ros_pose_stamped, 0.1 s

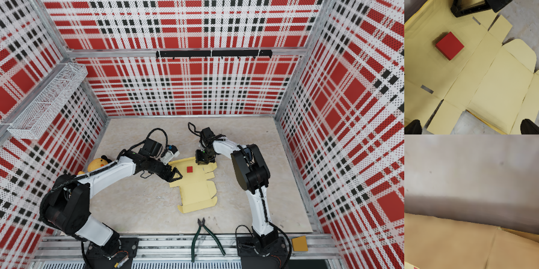R 390 -49 16, 7 42 -90, 12 -90 -41, 0. L 287 67 98, 13 -60 -79, -64 -66 40, 89. Camera -120 -68 875, 64 0 -77, -1 -100 -1
right_pose: {position: {x: 0.3900, y: -0.0493, z: 0.0162}, orientation: {x: -0.974, y: -0.053, z: -0.046, w: 0.214}}
right_gripper: {position: 0.0000}
left_pose: {position: {x: 0.2868, y: 0.0675, z: 0.0976}, orientation: {x: 0.896, y: -0.303, z: 0.168, w: 0.278}}
left_gripper: {position: 0.0887}

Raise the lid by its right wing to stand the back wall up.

right_pose: {position: {x: 0.3900, y: -0.0504, z: 0.0039}, orientation: {x: -0.977, y: -0.052, z: -0.041, w: 0.201}}
left_pose: {position: {x: 0.2404, y: 0.0786, z: 0.1023}, orientation: {x: 0.962, y: -0.078, z: 0.181, w: 0.188}}
left_gripper: {position: 0.0896}
